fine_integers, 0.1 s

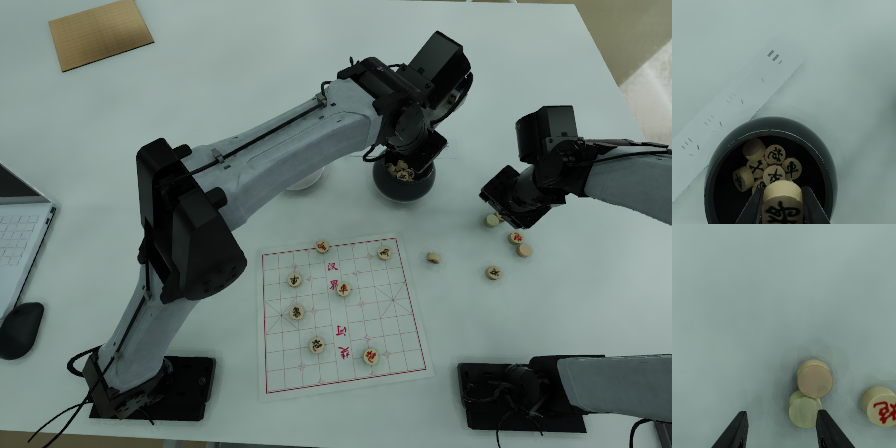R 325 -323 45, 26 -13 -96, -73 -68 -10, 45. L 400 -149 126, 36 -42 -83, -75 -66 0, 25. Camera 58 -3 561, 40 1 -92, 2 -100 -1
32548,-32294,4518,28247,-12591,4531,4499,40004,-14919,12567,25469,-11573,7652,2466

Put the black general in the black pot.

31667,-32876,3987,28001,-12724,4174,4568,41431,-14958,11664,25629,-11356,7702,1390
